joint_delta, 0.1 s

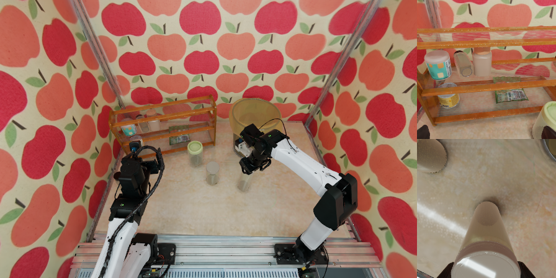R joints 33 99 92 -73 0 0, 299 -108 180, 16 10 -98, 54 -84 1, 54. L joints -4 40 38 -10 -10 -2, 298 314 298, 98 10 -18, 10 -99 0, 96. Camera -134 72 883, 65 0 -76, 0 -100 0

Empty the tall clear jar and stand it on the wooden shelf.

R499504509493500499485
